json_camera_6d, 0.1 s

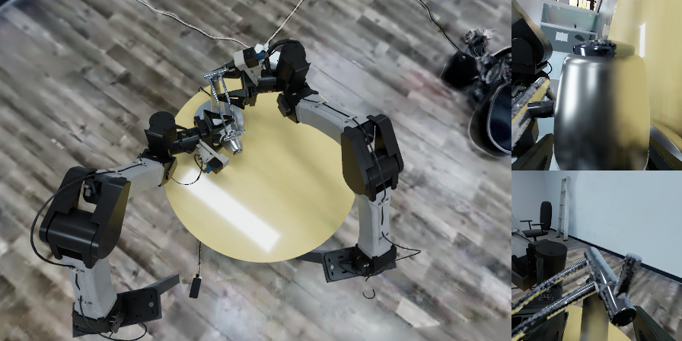R -93 -210 655, -98 12 -13, -15 -97 20, 63. L -75 -115 744, 90 -30 32, -15 48 87, 81. Camera 775, 8 -28 -96
{"right": {"position": [-0.093, -0.210, 0.655], "rotation": [0.103, -0.220, -0.970, -0.145, -0.968, 0.205], "gripper": 0.063}, "left": {"position": [-0.075, -0.115, 0.744], "rotation": [0.408, 0.827, -0.387, -0.148, 0.478, 0.866], "gripper": 0.081}}

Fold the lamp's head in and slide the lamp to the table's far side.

{"right": {"position": [-0.088, -0.206, 0.667], "rotation": [0.075, -0.292, -0.953, -0.153, -0.948, 0.279], "gripper": 0.064}, "left": {"position": [-0.079, -0.113, 0.745], "rotation": [0.408, 0.827, -0.388, -0.152, 0.480, 0.864], "gripper": 0.082}}
